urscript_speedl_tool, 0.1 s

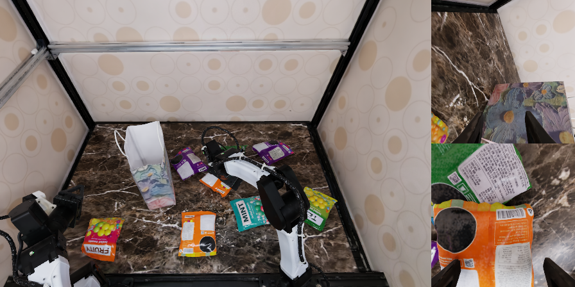R 50 836 524, 13 91 38, 81 12 -57, 93. L -432 680 360, -3 41 91, 34 -85 39, 45. Camera 884, 0 77 64, 100 0 0

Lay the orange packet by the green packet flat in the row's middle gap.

speedl(in_tool([-0.001, 0.000, 0.033, 0.00, 0.00, 0.00]), a=5) # right
rq_move(0) # right
speedl(in_tool([0.000, 0.000, 0.000, 0.00, 0.00, 0.00]), a=5) # left
rq_move(134) # left
